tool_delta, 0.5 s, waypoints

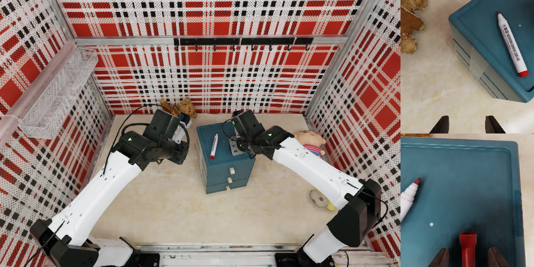R 134 638 487, -16 78 60, 97 -1 26, 37. L -67 578 419, 31 77 56, 88 0 -48, 35. Camera 881, 0 77 64, 100 1 0

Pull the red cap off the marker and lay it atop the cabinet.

R508502429500513500501 L500500500500500500502
